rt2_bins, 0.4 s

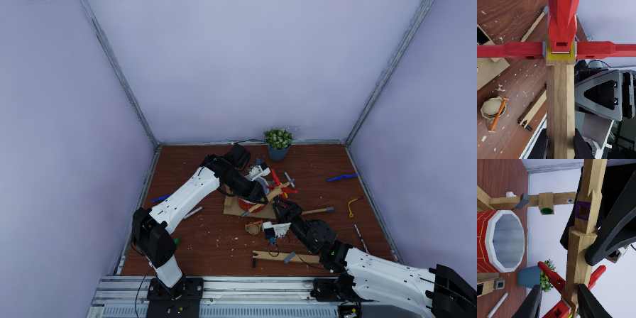R 237 -66 232, 82 58 -5, 9 -5 100, 39. L 233 -17 255, -20 -72 -67, -54 -49 68, 24. Camera -104 50 895, 64 3 -77, 1 -100 -3

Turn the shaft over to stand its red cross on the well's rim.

0 128 128 131 130 126 128 255 128 128 127 128 128 128 255
